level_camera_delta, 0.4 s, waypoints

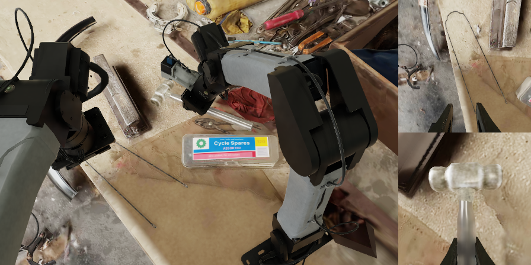R -28 648 423, -43 89 17, 48 6 88, 20. L -207 506 233, -16 96 24, 85 1 52, 29. Camera 681, 0 89 46, 100 0 0

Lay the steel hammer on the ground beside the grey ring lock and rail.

R472442532511503511480 L500500500500500500501
